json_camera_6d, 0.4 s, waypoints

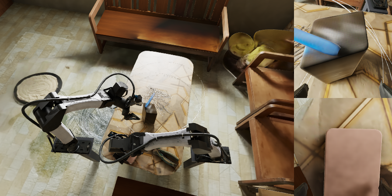R -125 277 862, -35 36 87, 56 -67 50, 91. L -47 77 935, 77 43 46, -7 79 -61, 91. Camera 1241, 2 -48 -88
{"right": {"position": [-0.125, 0.277, 0.862], "rotation": [-0.754, -0.656, -0.033, 0.557, -0.665, 0.497], "gripper": 0.091}, "left": {"position": [-0.047, 0.077, 0.935], "rotation": [0.630, -0.440, -0.640, -0.073, 0.787, -0.612], "gripper": 0.091}}

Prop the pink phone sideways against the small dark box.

{"right": {"position": [-0.119, 0.281, 0.880], "rotation": [-0.757, -0.654, -0.012, 0.567, -0.665, 0.486], "gripper": 0.092}, "left": {"position": [-0.053, 0.060, 0.916], "rotation": [0.595, -0.427, -0.681, -0.082, 0.810, -0.580], "gripper": 0.092}}
